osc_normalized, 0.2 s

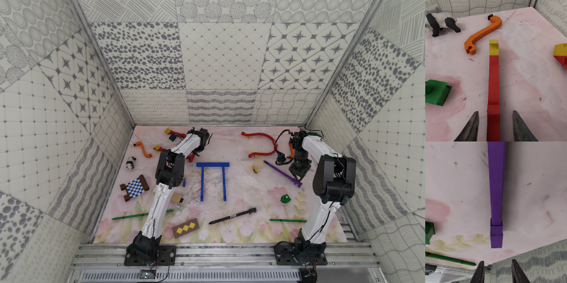R 321 -383 70, -23 -24 -94, 71 -70 0, 30. L 503 261 48, 27 78 -56, 95 -32 1, 38. Camera -118 57 881, 64 -1 -77, 0 -100 0

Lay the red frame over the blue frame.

[-0.001, -0.004, 0.004, -0.006, 0.004, 0.005, 0.32, -0.002, -0.002, 0.000, 0.000, 0.000, 0.000, 0.14]
